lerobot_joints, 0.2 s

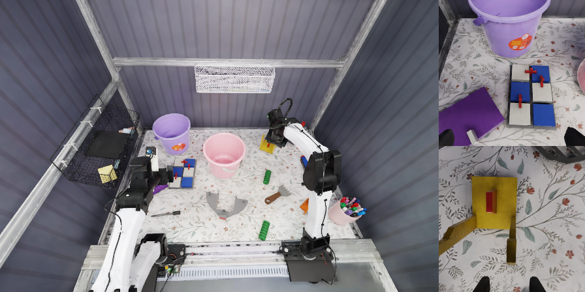R joints 13 120 109 -57 17 38, 492 -251 151, 41 -21 -89, -49 -87 -3, 33. L joints 0 45 46 -36 -1 0, 276 310 240, 81 3 -58, 3 -100 -1, 93. Camera -141 71 878, 64 -2 -76, -2 -100 1
{"right_j1.pos": 12.8, "right_j2.pos": 120.5, "right_j3.pos": 109.0, "right_j4.pos": -56.6, "right_j5.pos": 17.2, "right_j6.pos": 37.6, "right_grip.pos": 36, "left_j1.pos": -0.2, "left_j2.pos": 44.9, "left_j3.pos": 45.8, "left_j4.pos": -36.2, "left_j5.pos": -1.3, "left_j6.pos": -0.2, "left_grip.pos": 100}

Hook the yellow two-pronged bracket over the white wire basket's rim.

{"right_j1.pos": 12.5, "right_j2.pos": 122.2, "right_j3.pos": 110.1, "right_j4.pos": -57.5, "right_j5.pos": 18.3, "right_j6.pos": 38.6, "right_grip.pos": 35, "left_j1.pos": 0.5, "left_j2.pos": 44.6, "left_j3.pos": 51.8, "left_j4.pos": -50.8, "left_j5.pos": 1.5, "left_j6.pos": 2.3, "left_grip.pos": 100}
